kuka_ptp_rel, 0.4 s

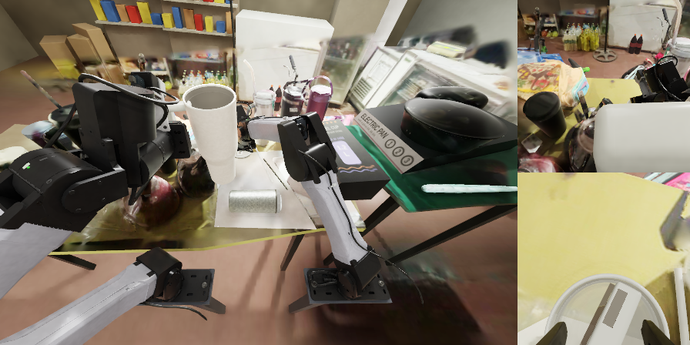R joints 33 141 114 -25 8 9, 531 82 38, 57 20 -80, 34 -94 1, 62. L joints -29 39 53 -38 -30 -13, 255 192 324, 93 6 -35, 7 -100 0, 15. Camera -80 9 567, 65 -1 -76, -1 -100 1

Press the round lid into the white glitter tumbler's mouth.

R: PTP_REL {A1 -0.09, A2 0.13, A3 0.28, A4 -0.32, A5 -0.13, A6 -0.23}
R: GRIP(61.8)
L: PTP_REL {A1 -0.13, A2 0.03, A3 -0.06, A4 0.11, A5 -0.03, A6 -0.30}
L: GRIP(0.0)
